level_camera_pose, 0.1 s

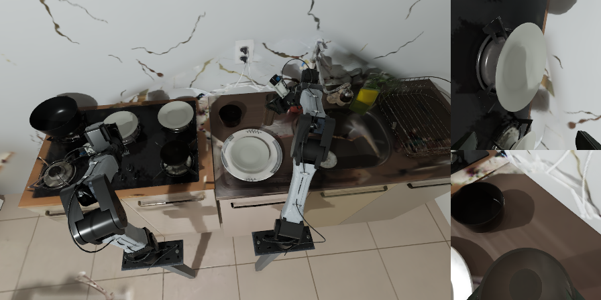R 183 771 720, -59 64 49, 62 -4 79, 57. L -450 752 536, -29 55 78, -20 -84 51, 84. Camera 902, -2 85 53, 100 3 0
R546693430441564549562496579057 L387688384471555578480416551084

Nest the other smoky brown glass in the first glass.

R546695430440564548561499579017
